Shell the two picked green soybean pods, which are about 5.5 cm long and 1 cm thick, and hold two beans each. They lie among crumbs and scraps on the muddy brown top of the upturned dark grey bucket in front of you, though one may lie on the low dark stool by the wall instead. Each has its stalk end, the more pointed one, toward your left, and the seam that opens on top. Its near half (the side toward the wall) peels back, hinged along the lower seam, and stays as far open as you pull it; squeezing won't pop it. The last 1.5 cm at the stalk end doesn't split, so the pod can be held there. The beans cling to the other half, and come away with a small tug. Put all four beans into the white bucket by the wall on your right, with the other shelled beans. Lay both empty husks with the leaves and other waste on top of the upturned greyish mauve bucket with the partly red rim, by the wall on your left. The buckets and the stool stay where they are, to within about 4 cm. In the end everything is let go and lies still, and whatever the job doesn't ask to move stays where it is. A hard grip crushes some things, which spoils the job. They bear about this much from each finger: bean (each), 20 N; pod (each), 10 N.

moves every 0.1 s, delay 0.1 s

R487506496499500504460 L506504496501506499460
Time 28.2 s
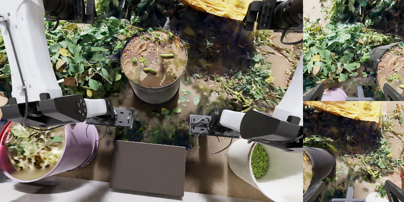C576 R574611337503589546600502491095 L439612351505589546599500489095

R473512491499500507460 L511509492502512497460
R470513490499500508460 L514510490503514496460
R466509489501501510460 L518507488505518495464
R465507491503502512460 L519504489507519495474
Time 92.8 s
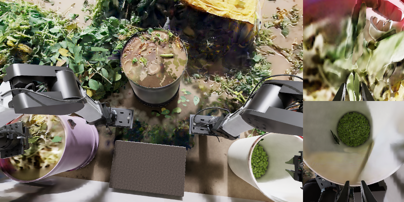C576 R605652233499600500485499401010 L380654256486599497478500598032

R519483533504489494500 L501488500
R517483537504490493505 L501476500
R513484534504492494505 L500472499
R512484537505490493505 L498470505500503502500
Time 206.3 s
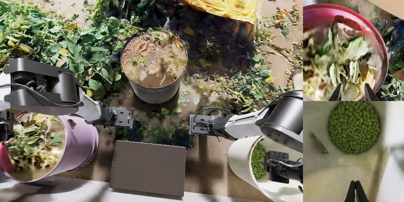C576 R601687232494600503482502402005 L375643266485599497478499598036

R506538496498500496500
R506537497498500496500
R505537497498500496500
R505537497498500496500
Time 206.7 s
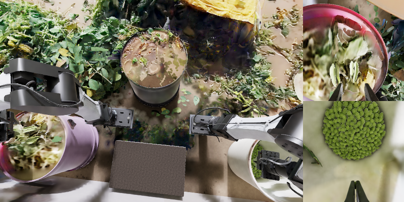C576 R602698232494600503482502402005 L375643266485599497478499598036

R505535497497500496500
R504530497497500496500
R504525498498500496500
R504516498498500496500
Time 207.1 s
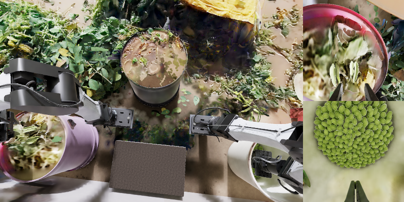C576 R602709231495600502482501402005 L375643266485599497478499598036

R503514499498500496500
R501512501
R499513502
R498513503
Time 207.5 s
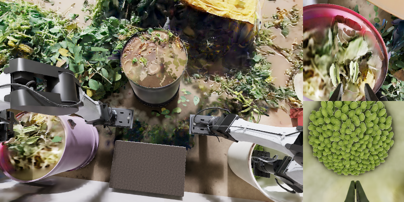C576 R603713230497600500482500402005 L375643266485599497478499598036

R498512503
R498512503
R497512503
R497509503
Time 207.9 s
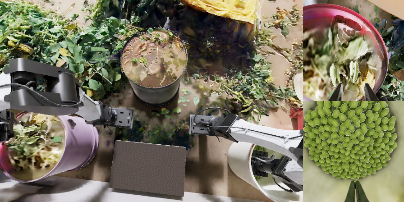C576 R603716230497600500482500402005 L375643266485599497478499598036

R497506504
R497504504
R496503504
R496503505
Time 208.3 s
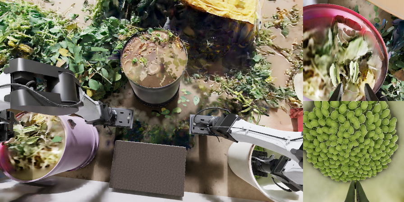C576 R604717230498600499482499402005 L375643266485599497478499598036

R495503505
R496503504
R498502502
hold
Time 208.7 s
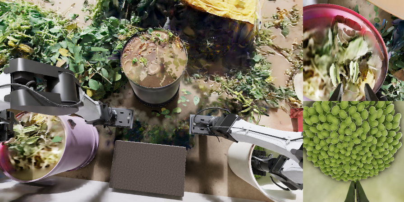C576 R602718231498600500482499402005 L375643266485599497478499598036

hold
hold
R500504501
R500508501
